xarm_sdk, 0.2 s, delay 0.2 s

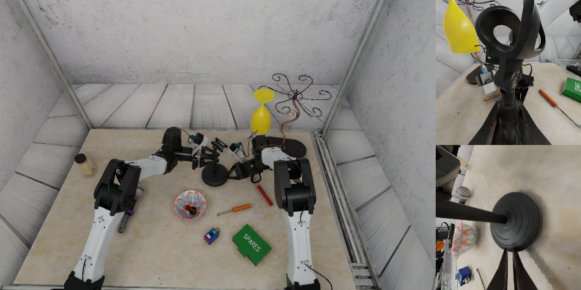R 457 -109 31, 2 79 -61, 57 -52 -64, 9. L 484 -58 121, -5 -99 -10, -100 5 2, 24. Camera -131 -80 895, 66 2 -75, 2 -100 -1
right.set_servo_cartesian([457.3, -109.1, 31.5, -133.7, -27.3, 22.0])
right.set_gripper_position(76)
left.set_servo_cartesian([484.4, -58.0, 121.5, 169.9, -84.1, -82.6])
left.set_gripper_position(216)

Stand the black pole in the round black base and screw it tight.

right.set_servo_cartesian([458.9, -110.3, 42.1, -133.8, -27.9, 21.6])
right.set_gripper_position(79)
left.set_servo_cartesian([485.0, -55.8, 120.3, 168.4, -83.9, -81.1])
left.set_gripper_position(92)
